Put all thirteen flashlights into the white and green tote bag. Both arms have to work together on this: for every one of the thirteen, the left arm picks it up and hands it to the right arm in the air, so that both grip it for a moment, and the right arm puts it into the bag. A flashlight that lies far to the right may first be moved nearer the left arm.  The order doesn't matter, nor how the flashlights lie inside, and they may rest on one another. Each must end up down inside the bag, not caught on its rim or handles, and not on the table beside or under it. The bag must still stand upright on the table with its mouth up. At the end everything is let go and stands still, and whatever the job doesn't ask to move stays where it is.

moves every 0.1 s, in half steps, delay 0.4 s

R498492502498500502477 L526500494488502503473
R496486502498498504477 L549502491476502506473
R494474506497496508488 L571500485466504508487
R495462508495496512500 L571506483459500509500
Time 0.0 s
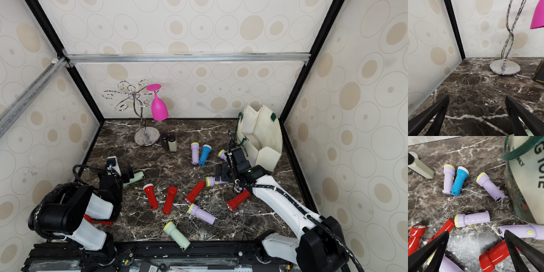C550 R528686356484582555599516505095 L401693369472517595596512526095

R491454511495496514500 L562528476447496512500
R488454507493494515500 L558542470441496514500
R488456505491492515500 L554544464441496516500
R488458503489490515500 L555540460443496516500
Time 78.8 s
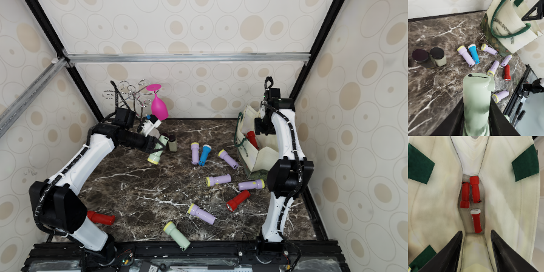C550 R570666395507594533600494496050 L457660371567569528569457441035

R484456467503502508500 L498510504
R484456469505502508500 L498510502
R484454469505502508500 L498510504
R484462473505502508500 L500510502
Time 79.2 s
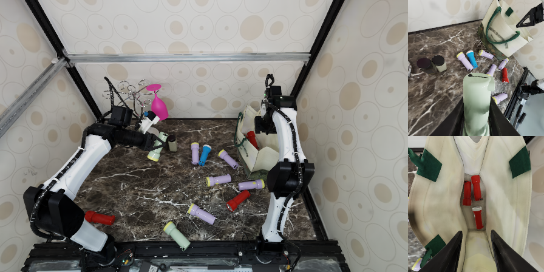C550 R569661393506594533600496495050 L458656371569565531567458439035

R486466475505502508500 L500510502
R486470477504500506500 L498508502
R487470479504500506500 L498508502
R489470479504500506500 L498504502
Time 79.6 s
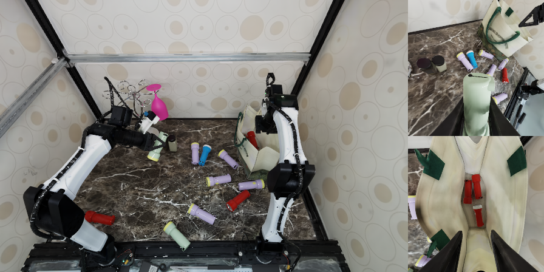C550 R568659391505594533600496494050 L458656371569565531567458439035

R489470479504500506500
R489472483504500506500
R493482488
R496494496
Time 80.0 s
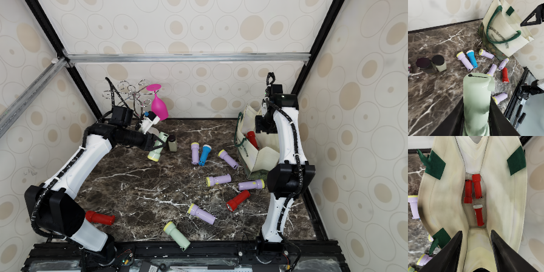C550 R568659390505595532600497494050 L458656372569566531567458439035

R498504500
R500508502
R500508504
R500506504
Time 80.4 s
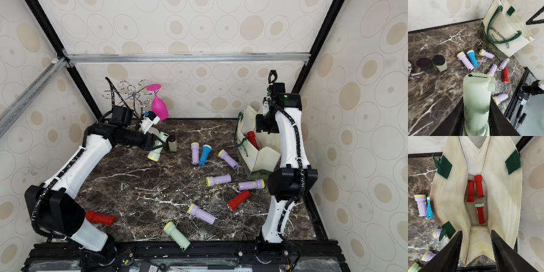C550 R567654388503594535600499494050 L458656372568566531568458439035

R502506504
R502506504
R502506504
R502506504
R500506504
R500506504
R502506504
R500506504
R500504504
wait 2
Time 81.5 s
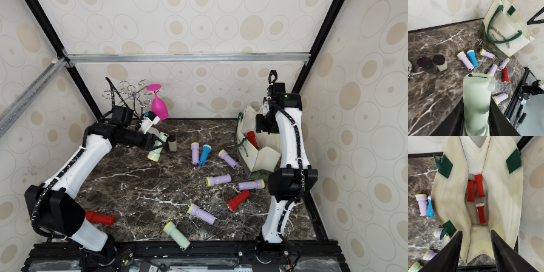C550 R566654388502594535600500494050 L458657372568566531568458440035

hold
hold
R477494492501498508522 L524496504495498488490
R455490481499496518522 L549492511488496477490
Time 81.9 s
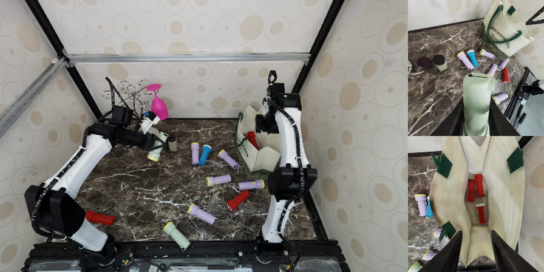C550 R566655388502594534600500494050 L458657372568566531568458440035

R430486471500492528511 L571488517484492467490
R417482460498492534500 L590482520481494459490
R412476452499492538500 L594478520481492455490
R412466450503492540500 L594476522479492453490
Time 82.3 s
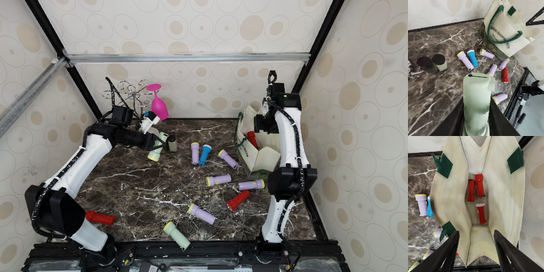C550 R565655388501594534600501495065 L458657372569566531568456441035

R412464450503492542500 L592478522477494453490
R411466454503492542500 L592480522475494452490
R411466458503492542500 L590482520475496452490
R409468458503492542500 L589480518475496454490
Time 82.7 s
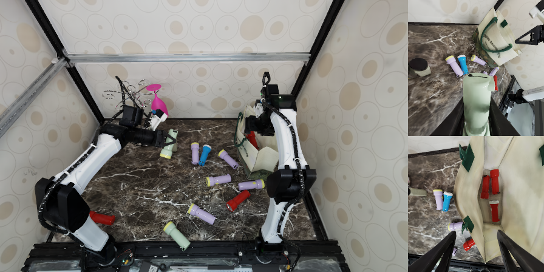C550 R554655385486594532599515499071 L470655375577557528563441449035

R411468458505494542500 L589474518477498453490
R411464460505494542500 L589472518477498453490
R411460462507494544500 L589472516477500453490
R411458464507492544500 L587472516477500453490
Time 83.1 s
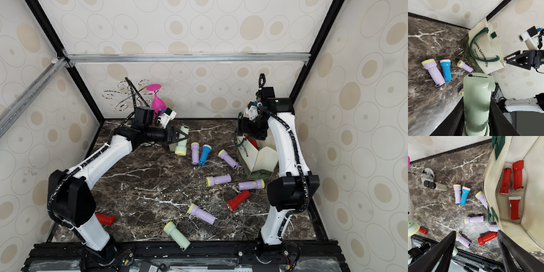C550 R541652379468590530594533503071 L484654379586544526551423461035

R411468466507492542500 L585470516477502453490
R410472472507494542500 L583466516477502453490
R437476482508496532500 L557462512487502463490
R446484496508498524500 L532454506498502474490
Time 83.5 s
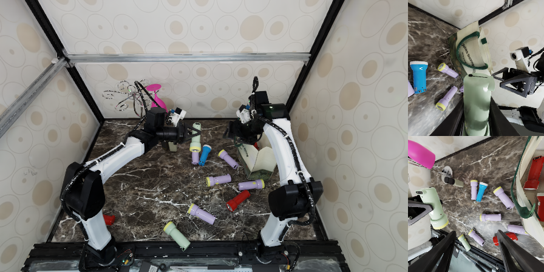C550 R528650373451583528587549506071 L498652382593529523535410474035

R454492505509500517500 L510450501507502481490
R454502503507500516500 L504452500511502485490
R466496498507498512500 L502462498509502489490
R474490502509500509500 L502470498509502491490
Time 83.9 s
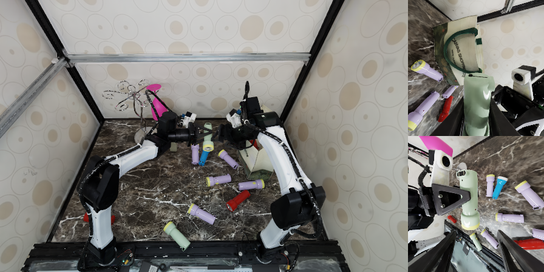C550 R516650369439574526578562508071 L509655384596518520520403489035

R480490503509500509500 L502476498508502493490
R480498501507500508500 L500482498508500495490
R482502499506500506500 L500488498
R484498501506500506500 L498492498
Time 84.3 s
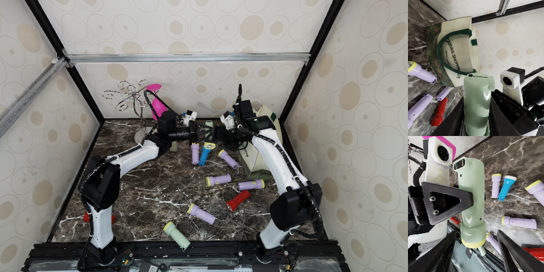C550 R510653370436572526576565508071 L510651385597513520515402489035

R486500501506500504500 L498496498
R488500503506500504500
R490504501
R494504500
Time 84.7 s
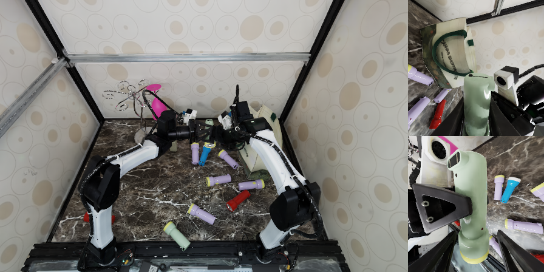C550 R507654371434570527574566509071 L510649385598510520513402486035

hold
hold
hold
hold
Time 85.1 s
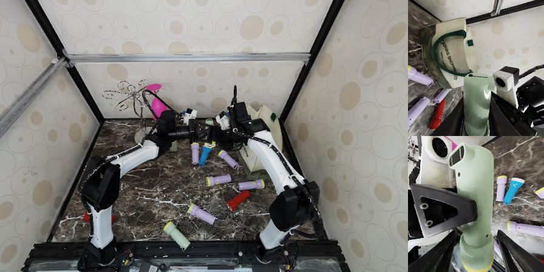C550 R505655372433569528573567510071 L510649385598510520513402485035

R500498496
R500492498502500500460
R502488498504500500460
R502488498504500500478
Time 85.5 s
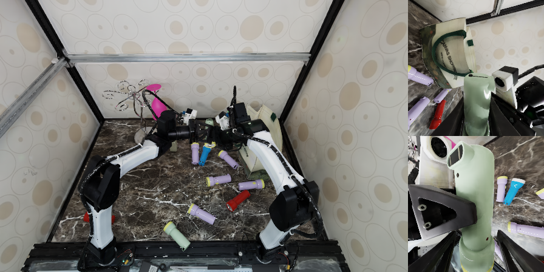C550 R505655372433569528573567510071 L510649385598510520513402485035

R504492498502502500487
R504494500502502500487 L500506500
R504496500500502500487 L500508502
R504498500 L500510502
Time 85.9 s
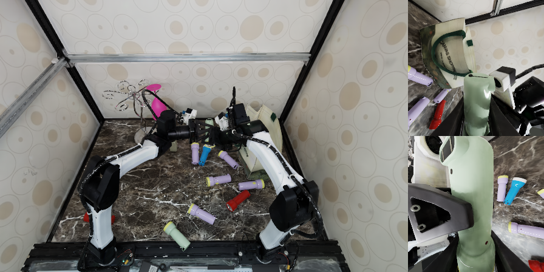C550 R504656372433568528573568510043 L510648384598509520513402485035

L500510502
L500510502
L500510502
L500510502
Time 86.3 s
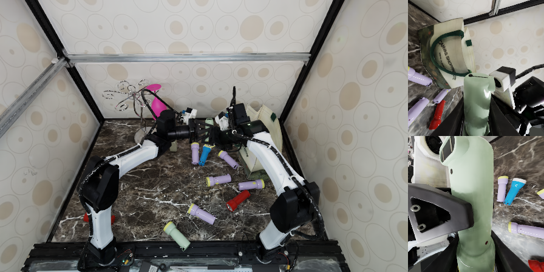C550 R504655371433568528573567511043 L510647384598509520512402484035

L500510502
L500508502
L502508502
L502508500
L500508500
L500508502
L500508502
L502506500
L502506500
L500506502
L500506502
L500506502
L500506500
L500506500
L500506502
L500506502
L500506500
L502506500
L502506500
L500506502
L500504502498500502516
L500504502498500502516
L502504500498502502513
R496504502
R496504502 L502496502
R496504502 L502496502
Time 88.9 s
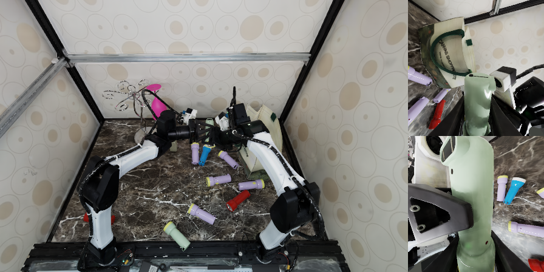C550 R505655371433569528573567510043 L510648384598510519513402485044

R513488509502500494490 L478496498500500498527
R529474516501502488490 L453494491500500500527
R550458525501504480490 L446502474507500508513
R565458536500508476490 L447502454513502515500
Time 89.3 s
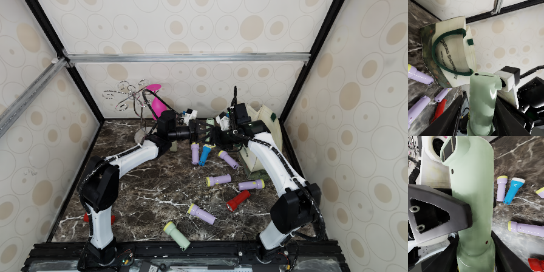C550 R505654371433568529573568510043 L510649384598511519514402485051

R565460538504508478490 L459508453513502517500
R562476524502506478490 L486522445518504525500
R553512508488502475490 L508518437526504530500
R555532512484504471490 L517514429532504534500
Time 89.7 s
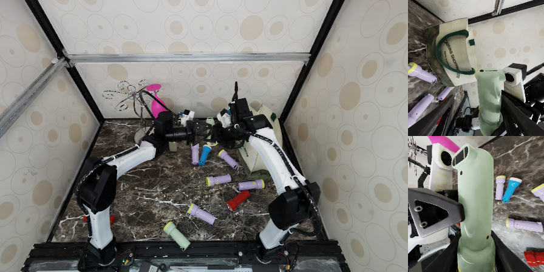C550 R508649372436572528576564509043 L506650383597512520516403484078

R564534520484506471490 L525512422537506538500
R569534519486506471490 L521514426539506537500
R567532517488506471490 L518522435537506540500
R565538518488506471490 L514528437535506540500
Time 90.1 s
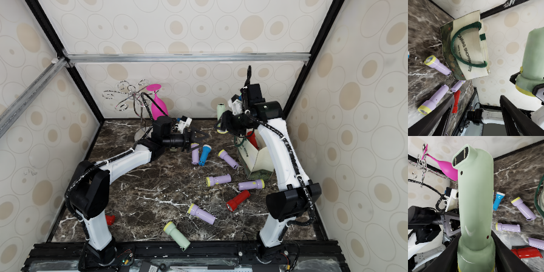C550 R518639378444573538581557509043 L504658376594526520530407480078

R565544518488506471490 L514528437535506542500
R566548522488506473490 L514524437535508540500
R568550523488506473490 L514520439535508540500
R566550525490506473490 L512518443535510538500
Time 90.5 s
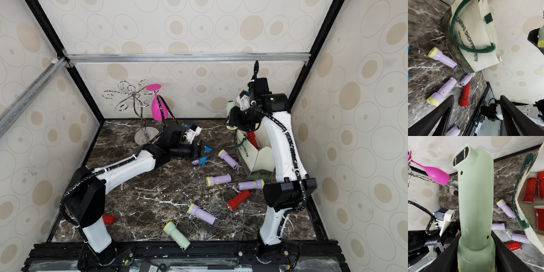C550 R528638382455580541588547504043 L510665364589542519546418465078

R564550526492506472490 L514514447535510538500
R564548526492506472490 L516510449533512536500
R566548527492506474490 L521510452531512536500
R566550531492506474490 L523518452529514538500
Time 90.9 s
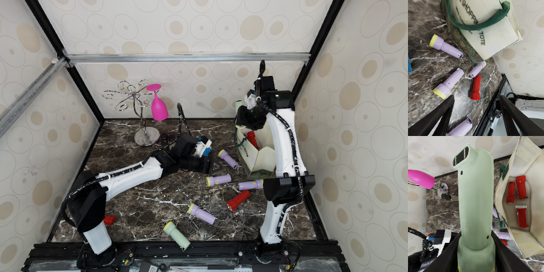C550 R538641386467584542593537499043 L515674352578559518560436452078

R566548533494508474490 L521534452525514540500
R567544535496508474490 L519542451523514543500
R565542538498506474490 L517542451521514543500
R548542531497504480490 L508520471518510529500
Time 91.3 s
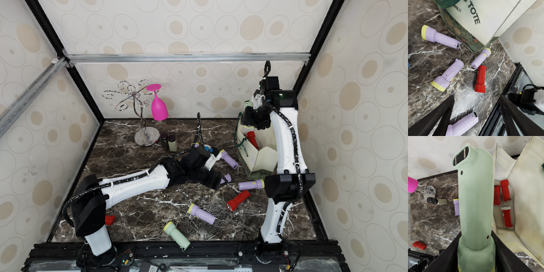C550 R548644389478587543596526495043 L519679341567571520565455439078

R544544531495504480490 L506514476516508527500
R540546529493504482490 L506510477514508525500
R542544529493504482490 L513510479514508523500
R534542524493504486490 L509508479509506517500
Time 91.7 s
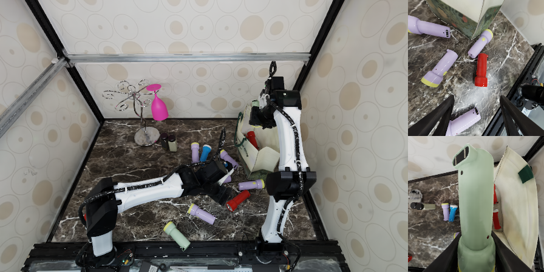C550 R557646392489588546598516491043 L524687331553582520565476428078

R530538522495504488490 L503508480507506516500
R525536520495502488490 L501502488507504514500
R523536518493502490490 L505498490509504511500
R523532516495502490490 L507498487507504510500
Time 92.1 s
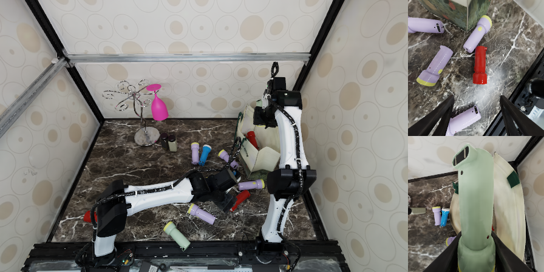C550 R563648395497588547599510489043 L526691327543587522563488423078

R523532516493502490490 L507498487507504508500
R521534517493502490490 L507498489507504508500
R521534515493502492490 L507498491507504508500
R519536517493502492490 L507496491507504508500
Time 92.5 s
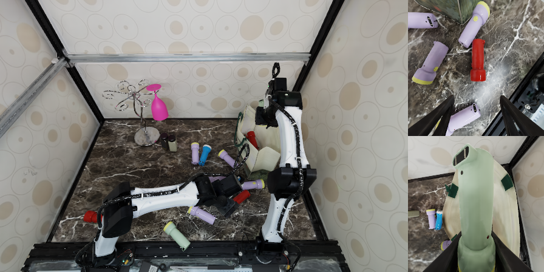C550 R566649396501588548599506488043 L527694324537590522561494421078

R515536515492502495490 L504494494504502504500
R511536511492502495490 L502490498
R509536509492500497490 L502488502
R507534510492500497490 L502488502
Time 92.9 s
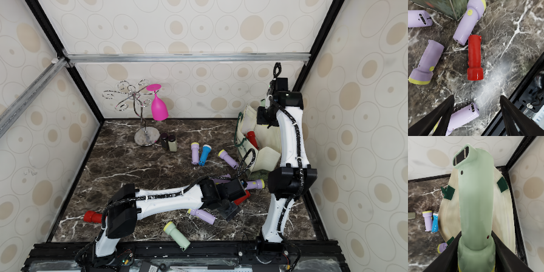C550 R568649397503587548599504487043 L528695322533592522559498419078

R507532510492500497490 L504486504
R507530508492500497490 L504488504
R505528508492500497490 L504488502
R504522506494500498490 L502490502
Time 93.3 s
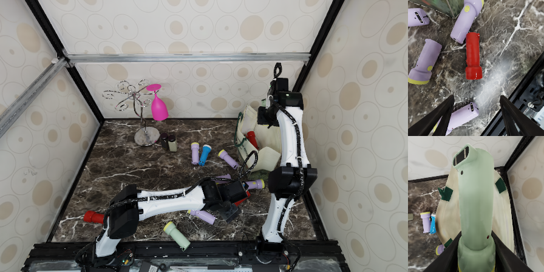C550 R569650398504587548599503486043 L528696321532592522558500418078

R502512502 L502494500
L502494500
L502494500
L500496500
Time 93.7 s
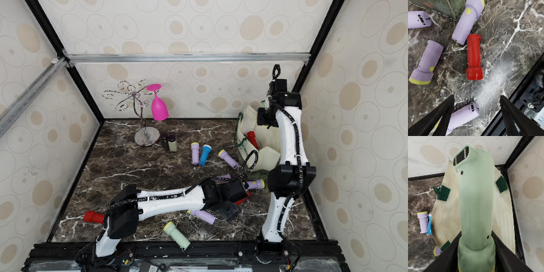C550 R570653399505589546599501486043 L528695321532592523558501419078

hold
hold
hold
R502522502496502500490 L505520508500496500500
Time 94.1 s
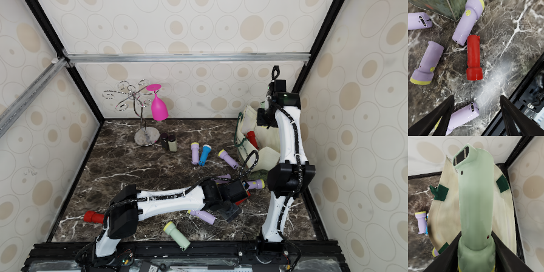C550 R570654399506589545599501486043 L528695321532592524558501419078

R506546506492502499490 L511544515500494500500
R509568509488504499490 L518568523500492500500
R511572513490504499490 L522590529500492500500
R511574517490506499490 L522600529500494502500
R511580519490506497490 L522600531500494502500
R509582519488506497490 L520582531
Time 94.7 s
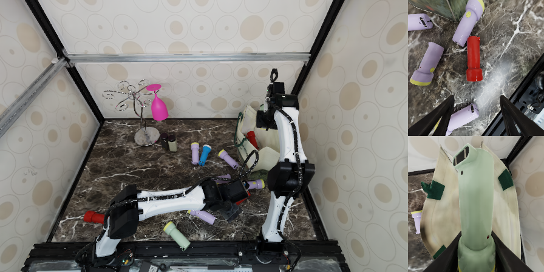C550 R570659399506591541599500486043 L529696322533591524558501419078

R509584517488506497490 L518568527
R509582515488506499490 L513540521
R509584513486506499490 L511520517
R509584511486508499490 L507512514
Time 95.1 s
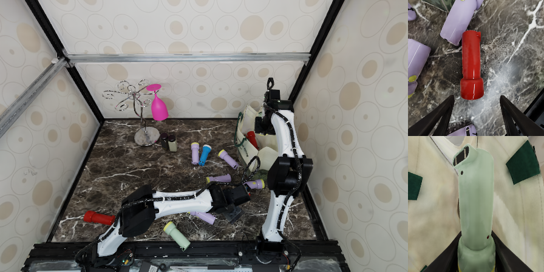C550 R572671400507593535599498485043 L533709324531592525560502420078

R509586509486508499490 L505512514
R506588504484508497490 L503512512500498498494
R504586504484508497490 L503512512500498498494
R504586504486508497490 L501512510500498500491
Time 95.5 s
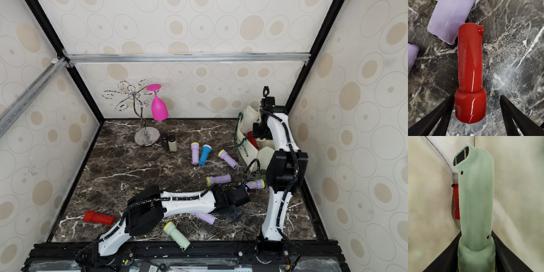C550 R573684402509596528599496484043 L534714325530592525560502420078

R504586500484508497490 L498512506500498500494
R502574498486508499490 L498508500498500500489
R500560498488506499490 L500504498500500500491
R500536496492506499490 L498502498498500500467
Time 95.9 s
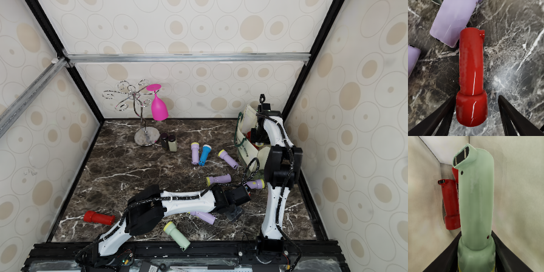C550 R574698403511597520598493482043 L535714326532591525561501420071

R498518496494504498490 L496502498498500502472
R498512494494504498490 L496502498498500502485
R495512492494502500490 L496502498498500502485
R495510492 L498502498498500502485
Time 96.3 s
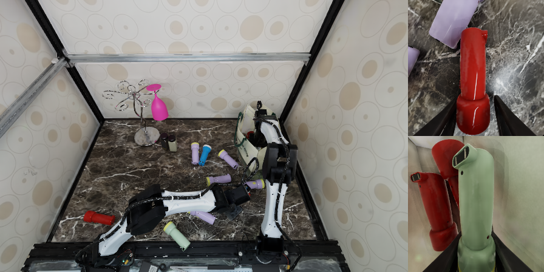C550 R575708403512598514598491480043 L535715327532591526561501421051

R493510492 L492474495
R496510494 L487444491
R496508494 L485434489
R498508494496502500514 L482408495499494492490
